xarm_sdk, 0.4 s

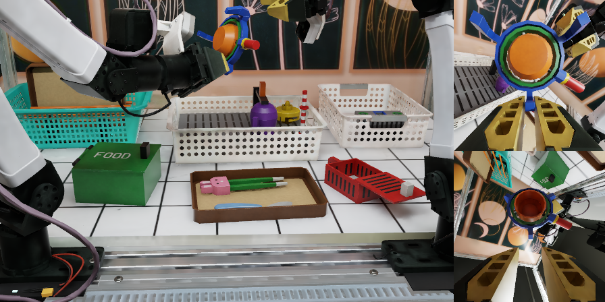R 317 -64 332, -15 94 -30, -88 -27 -40, 32. L 277 27 224, 61 -78 -9, -65 -56 51, 9. Camera -572 51 403, 93 -4 -37, -4 -100 0
right.set_servo_cartesian([317.3, -63.7, 332.0, -127.0, 60.1, -24.0])
right.set_gripper_position(289)
left.set_servo_cartesian([277.2, 26.6, 223.6, 99.4, -58.5, 30.0])
left.set_gripper_position(82)

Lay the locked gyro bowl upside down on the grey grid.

right.set_servo_cartesian([316.2, -63.7, 334.1, -126.8, 60.2, -23.8])
right.set_gripper_position(295)
left.set_servo_cartesian([277.2, 26.6, 223.6, 99.3, -58.6, 30.2])
left.set_gripper_position(0)
